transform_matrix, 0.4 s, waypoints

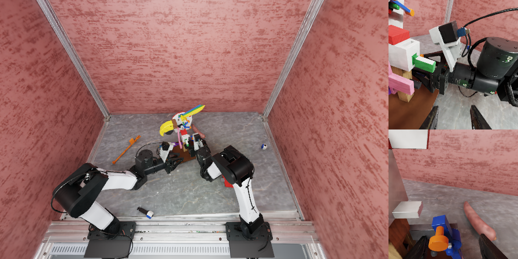R 449 -60 94, 94 32 -12, 32 -94 5, 55. L 305 14 148, 49 -84 -22, -81 -53 24, 35. Camera -124 -60 889, 64 0 -77, 0 -100 0
right matrix: 0.097 0.323 0.941 0.449 0.088 -0.945 0.315 -0.060 0.991 0.052 -0.120 0.094; gripper: 0.055
left matrix: 0.319 -0.811 0.490 0.305 -0.057 -0.533 -0.844 0.014 0.946 0.242 -0.216 0.148; gripper: 0.035

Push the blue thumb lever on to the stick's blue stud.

right matrix: 0.253 0.360 0.898 0.446 0.116 -0.933 0.341 -0.079 0.961 0.018 -0.277 0.061; gripper: 0.056
left matrix: 0.319 -0.810 0.492 0.305 -0.056 -0.534 -0.843 0.014 0.946 0.241 -0.216 0.148
